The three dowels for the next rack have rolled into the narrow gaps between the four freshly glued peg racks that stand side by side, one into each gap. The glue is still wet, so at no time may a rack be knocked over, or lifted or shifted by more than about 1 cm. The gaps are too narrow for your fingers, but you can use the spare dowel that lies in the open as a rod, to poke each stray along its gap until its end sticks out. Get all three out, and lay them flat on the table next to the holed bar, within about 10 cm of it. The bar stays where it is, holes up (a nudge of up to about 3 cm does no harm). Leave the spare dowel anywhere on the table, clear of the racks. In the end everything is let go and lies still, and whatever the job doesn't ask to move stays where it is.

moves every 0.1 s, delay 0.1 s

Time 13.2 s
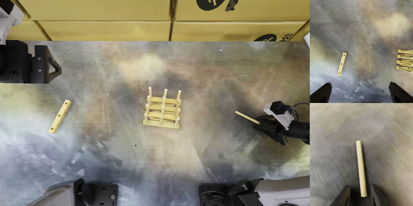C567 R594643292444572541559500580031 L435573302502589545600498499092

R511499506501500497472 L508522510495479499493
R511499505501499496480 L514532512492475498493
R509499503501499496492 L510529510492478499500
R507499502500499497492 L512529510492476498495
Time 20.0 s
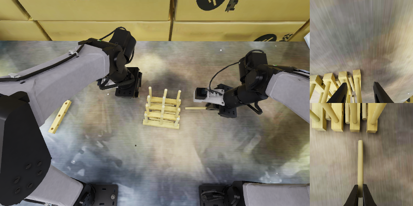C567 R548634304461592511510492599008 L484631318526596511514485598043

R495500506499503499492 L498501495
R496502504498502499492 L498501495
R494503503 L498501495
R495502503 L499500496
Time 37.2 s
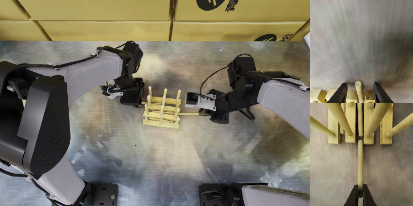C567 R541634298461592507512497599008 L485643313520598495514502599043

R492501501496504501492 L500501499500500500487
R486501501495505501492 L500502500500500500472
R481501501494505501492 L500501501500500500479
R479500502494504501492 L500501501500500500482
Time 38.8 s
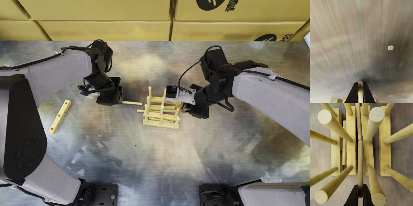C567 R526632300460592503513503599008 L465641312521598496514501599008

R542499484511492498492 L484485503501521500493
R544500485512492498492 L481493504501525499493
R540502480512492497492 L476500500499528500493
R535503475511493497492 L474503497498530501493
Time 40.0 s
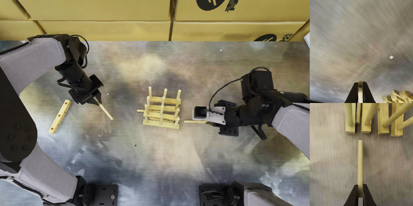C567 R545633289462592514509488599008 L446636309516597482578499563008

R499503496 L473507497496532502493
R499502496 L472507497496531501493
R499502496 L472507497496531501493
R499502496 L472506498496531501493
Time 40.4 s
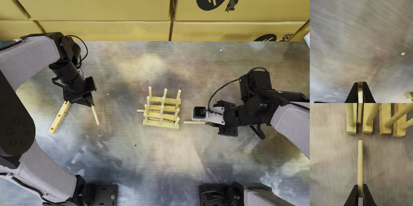C567 R545633289462592513509489599008 L439636307510597478593499538008

R499502496 L472506498497532501493
R499502496 L472506498497532501493
R499502496 L472504495497532502493
R499502496 L473502491497531502493
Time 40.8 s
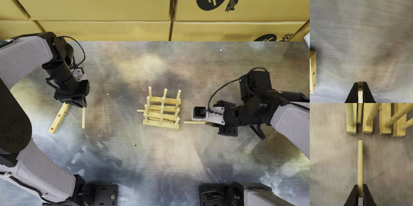C567 R545633289462592513509489599008 L432636306504597477599498510008

R499502497 L472503498500530503493
R499502497 L471505505503530503493
R499502497 L472513508503524503493
R499502497 L473522509502519503493
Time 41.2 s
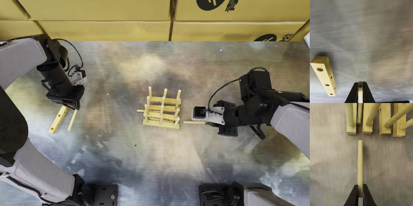C567 R545633289462592513509489599008 L425637304498597476599497483008

R500502496 L478527507501511503493
R500502497 L483532506500505502493
R500501498 L489530503498502502507
L492526501497501502500
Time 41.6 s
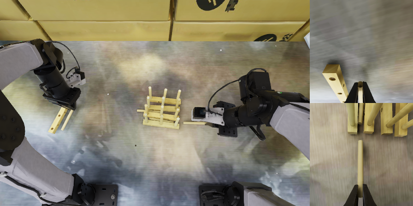C567 R545634289462592513509490599008 L421641305495598478596498473008

L494519500497501502514
L495516500498501502510
L495502499498500502506
L496489498
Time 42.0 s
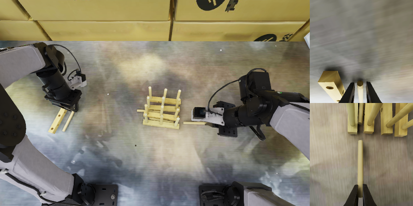C567 R545634288462592513509490599008 L420643305495597478596498473019

L506480501499494500500
L515473503500489498500
L524474508501480499500
L532481509501475498500
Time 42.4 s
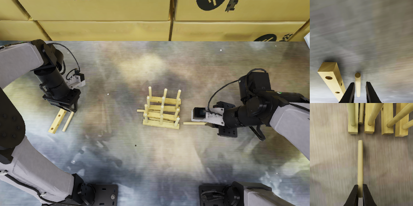C567 R545634288462592513509490599008 L421640303496597475597498475019

L537488508500471497500
L538492506500468497500
L537491507500466497506
L538491508501466497506
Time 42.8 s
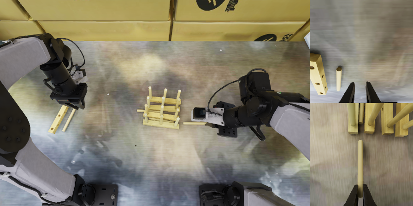C567 R545634288462592513509490599008 L430636304502597475600497497019

L538494509502466497505
L538499510503466497500
L538500509502466496500
L538501509502465496500
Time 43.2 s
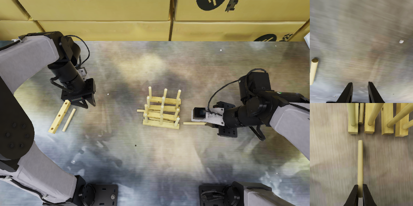C567 R545634288462592513509490599008 L441635305511597478596496529025

L538499512503465496505
L538498512503466496505
L538497513504466496500
L538497513504466496500
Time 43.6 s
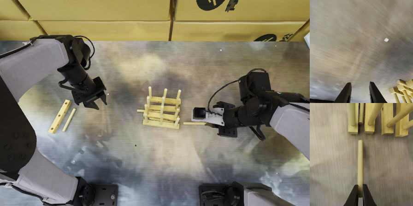C567 R545634288462592513509490599008 L452634306518597482583495556030

L537497513504466496500
L537497514504466495500
L537497514504466495506
L537497514504466495506
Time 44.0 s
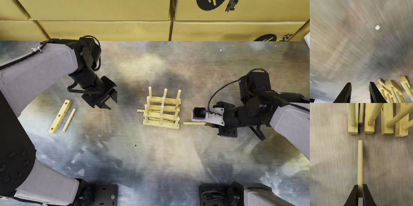C567 R545634288462592513509490599008 L461633306522597489566494575030

L538496514504466495505
L537496515504466495500
L534496516505466497500
L531497516506467499500
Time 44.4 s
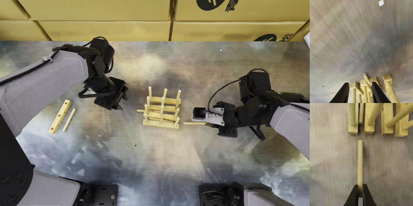C567 R545634288462592513509490599008 L472632306526597498539491592037

L528507512503473501500
L524515510501479503500
L517519509500485503500
L510523508498490504500
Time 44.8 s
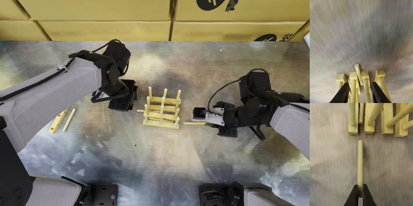C567 R545634288462592513509490599008 L482632305526596504519491598037

L505527506497493504500
L503528505496496505500
L503524504497498504500
L504522505498499504500
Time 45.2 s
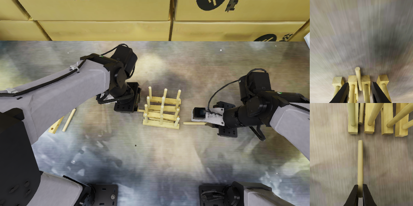C567 R545634288462592513509490599008 L483636305524597501515495599037

L503520505498499504500
L503520505498499504500
L502518506498499503500
L501516507498499502500
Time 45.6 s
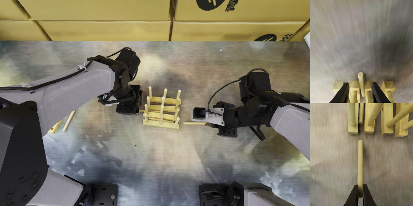C567 R545634288462592513509490599008 L484639304522597497515499599037

L502512507
L503509508
L504508508
L503508508
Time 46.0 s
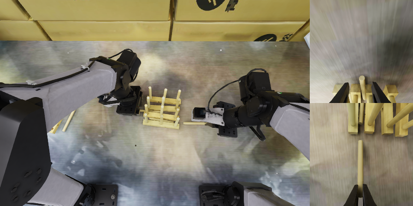C567 R545634288462592513509490599008 L484641303521598496515501599037

L503508508
L503508508
L504508508
L504508508
L504506509
L504503510
L504503510
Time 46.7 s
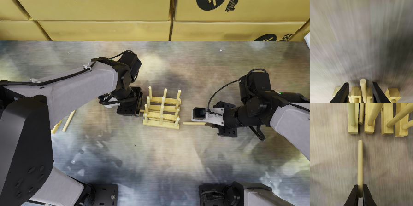C567 R545634288462592513509490599008 L484642303521598494515503599037

L504503510
L504503510
L504503510
L503503508
L502501506
L501500504
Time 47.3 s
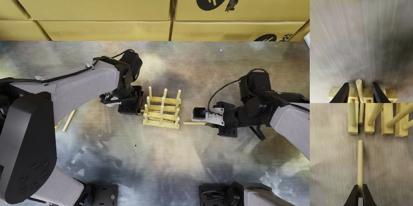C567 R545634288462592513509490599008 L484642304521598495515502599037

L500500503
L500500503
L500501502
L500501502
L500501502
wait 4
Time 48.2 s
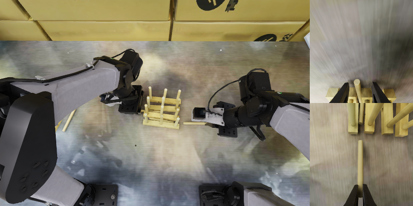C567 R545634288462592513509490599008 L485643305521598496514501599037

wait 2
R498498504500502500492
R496496507499503501492
R496496507499503501492
R493497507498503501492
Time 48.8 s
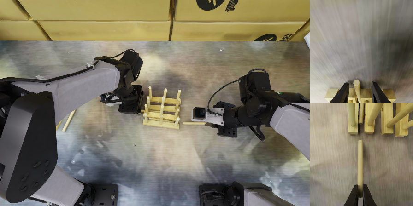C567 R545634288462592513509490599008 L484643305520598496514501599037

R491498508497504501492
R489499508496504501492
R492499509496504501492
R492500509497502501492
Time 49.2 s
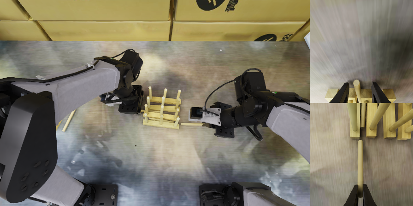C567 R542634287461592510511494599008 L484643305520598496514501599037

R492500508497501500492
R492500507
R494498509
R497498510
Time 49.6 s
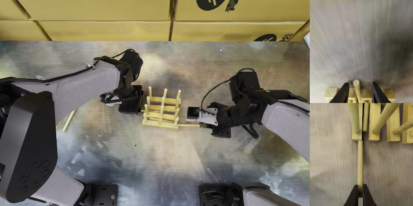C567 R540635287461592507510497599008 L484643305520598496514501599037

R498498510
R498498510
R498497510
R498497510
R499497510
R499497510
R498497510
R498497510
R499497510
R499497510
R499497510
R498497510
R499497510
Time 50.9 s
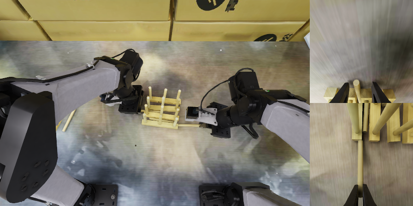C567 R540635287461592507511497599008 L484643305520598496514501599037

R499498508
R499499506
R499499506
R499499506
R499500506
R499500506
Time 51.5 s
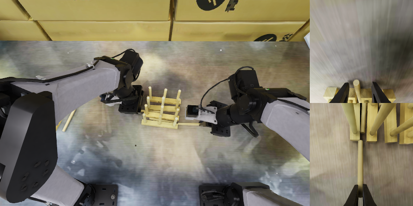C567 R540635288461592507511497599008 L484643305520598496514501599037

R499499505
R500499505
R500499505
R500499505
R500499505499504500492
R500499505497508501492
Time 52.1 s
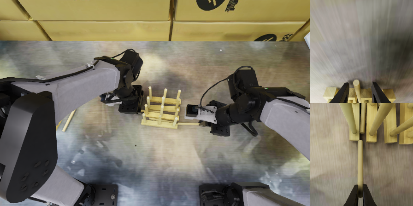C567 R540635288461592507511498599008 L484643305520598496514501599037

R500499505497507501492
R500499504498506500492
R499499504499504500492
R498499503
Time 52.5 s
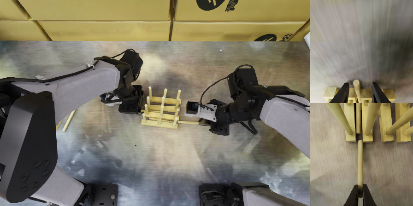C567 R540635289461592507517500599008 L484643305520598496514501599037

R498499503
R498499503
R499499504
R500499504
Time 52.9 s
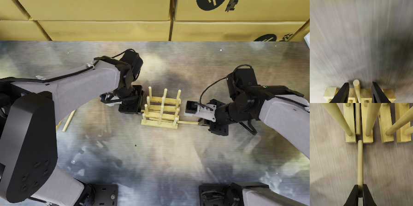C567 R539635289461592506518501598008 L484643305520598496514501599037

R500499504
R500499504
R500499504
R500499504
R500499504
R500500503
R500501502
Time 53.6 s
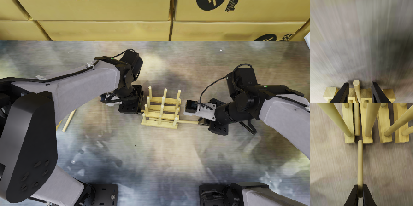C567 R539634289461592507519501598008 L484643305520598496514501599037

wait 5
R501500502
R501500502
hold
R501500502
R501500502
hold
R501500502
hold
hold
R498501502500498500492 L500501500499499499492
R495502502499496500492 L500502500499498500492
R489502503498496500492 L501502500498497500475
R483501503497496500492 L501502500498497500479
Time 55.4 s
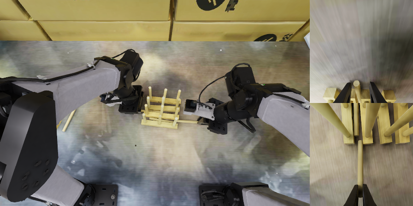C567 R538635290461592505518502598008 L484643305520598496514502599025

R479500502496499500492 L501501500499498500481
R478500502494502500492 L500501498499499500491
R479500502494504500492 L499501498499500500493
R479500503493505500492 L498501498499500500493
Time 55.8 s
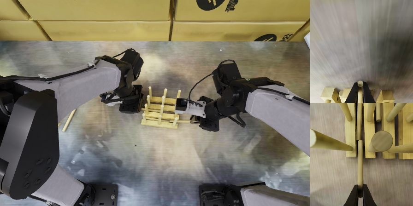C567 R532635291460592500514506599008 L485643306520598496513502599008

R479499502494504500492 L489495500501501499493
R478499502494504500492 L480490501504502498493
R482499500496502500492 L474488502505502498493
R486500500496501500492 L470486500505502498493
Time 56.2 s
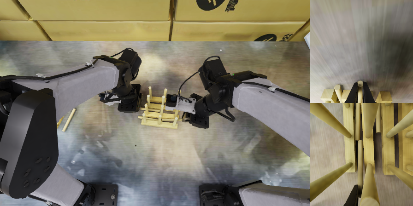C567 R525635292461592497516510598008 L482643307521598497513501599008

R498495497502498500492 L470485498506503498493
R507491494507495501492 L469486497506503499493
R520489491511493501492 L464486496507504499493
R530488489515490501492 L461485497508504499493
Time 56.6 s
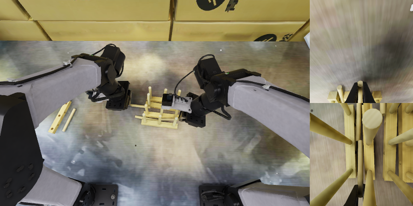C567 R523634293460592497514509599008 L473639309522598502512495599008

R540494487515490499492 L460485490506509499493
R542499486515490498492 L462486484503513498493
R542503486513491497492 L471491484499521498493
R542504489512492496492 L479497485496527499493
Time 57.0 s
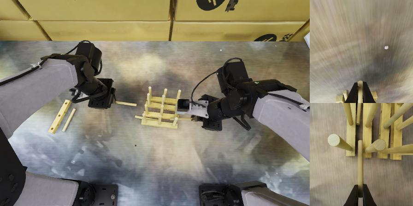C567 R534631291460591509509494599008 L460636310521597508516489598008

R532503492509495497492 L486497487496531498493
R521504492506496497492 L488498491497533497493
R510503491503497498492 L484499489496532499493
R505503491501497499492 L479499487496532501493
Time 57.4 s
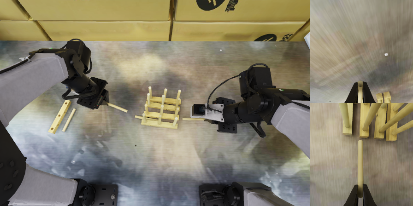C567 R544631291462591517507485599008 L454636309521598500541491591008

R503503491 L479499487496532501493
R503503491 L479498487496532501493
R503503491 L479499487495532501493
R502503491 L478499487495532502493
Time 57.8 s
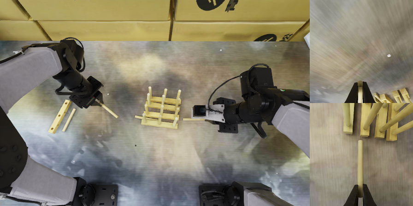C567 R544631291462591517505484599008 L448635308520598493565492576008

R502503491 L478499487495532502493
R502503491 L478498487495531502493
R502503491 L478498487495531502493
R502503491 L478498487495531502493
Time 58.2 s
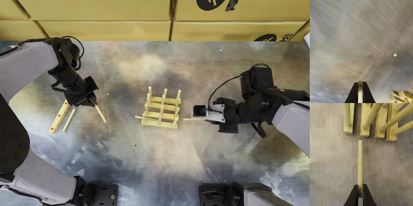C567 R545631291462591517504484599008 L443636308515598487583494555008

R502503492 L478499487495532502493
R502502494 L477498487495532502493
R501501496 L477498488495531502493
R500501497 L477498488495531502493
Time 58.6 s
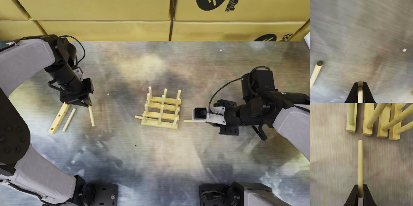C567 R545631290462591517504483599008 L437636307509598483596496529008

R500501497 L477498488495531502493
R500501497 L477499488495531502493
R500501497 L476500495498531503493
R500501497 L475501502501531504493
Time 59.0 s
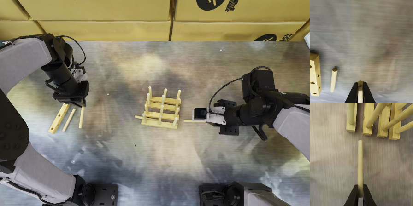C567 R545631290462591517504483599008 L432636306502598481600498501008

R500501497 L477506500501528503493
R500501497 L478512496500524503493
R500501497 L480520494499515502493
R500501498 L482527492497508502493
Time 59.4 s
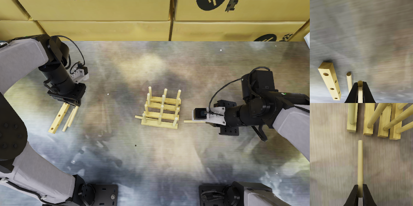C567 R545632290462591517504483599008 L426637307495598483597501477008

L488524492497504501505
L492521491497502501500
L496513490497502500514
L496508490497501500508
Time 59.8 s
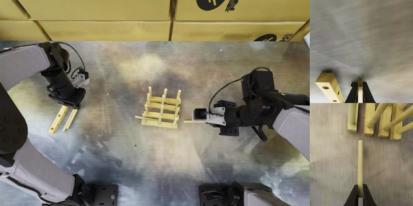C567 R545632290462591517504484599008 L424642307494598482596501473010

L498504482493501499507
L500501474489500499500
L501487479492496499500
L501473485496493500500
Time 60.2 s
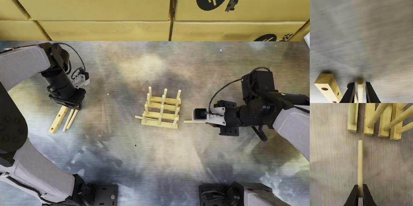C567 R545632290462591517504484599008 L424642306494598481596501473018

L500468491499492501500
L514470496502485498500
L529474496502479496500
L536479494501473494500
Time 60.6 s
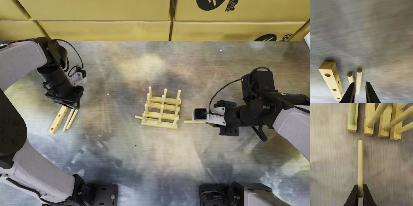C567 R545632290462591517504484599008 L424638305495598479598501481018

L540482494500471493500
L538486489499469493506
L537488484497467493506
L536489490500467493505
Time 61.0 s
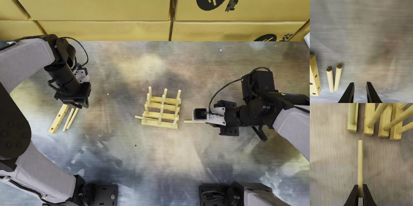C567 R545632290462591517504484599008 L434636306503598479600499506022

L536491494502468493500
L536491495502468493500
L536491497503467493500
L536490497503467493500
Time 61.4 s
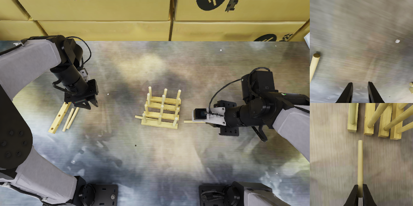C567 R545632289462591517504484599008 L444635305511598482594495534025

L535490496503467493500
L535490497503467492506
L534490497503467492506
L534490498503467492505
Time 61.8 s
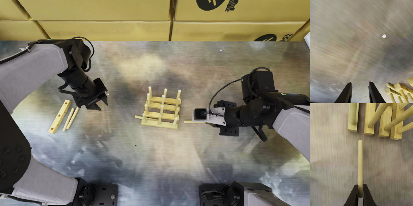C567 R545632289462591517504484599008 L452634305518598487582492556028

L534490498503468492500
L533490499503468492500
L533490499503467492500
L532491499503467493500
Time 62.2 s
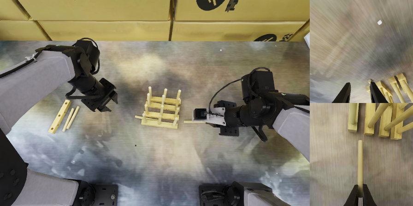C567 R545632289462591517504484599008 L463632304524597496560488579032

L532491499503467493500
L528491500504467494506
L524492501505467496506
L523494500505469497505
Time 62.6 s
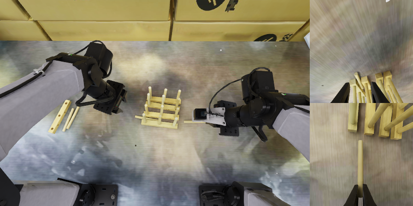C567 R545632289462591517504484599008 L472631303527596505535486593036

L524495499504472497500
L517506497501480500500
L510515496498487502500
L503520496496492503500
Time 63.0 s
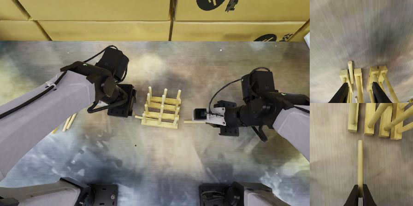C567 R545632289462591517504484599008 L481630302527596510516485598039

L501523495494496504500
L500522494495498504500
L500518493496499503500
L499514495497500502500
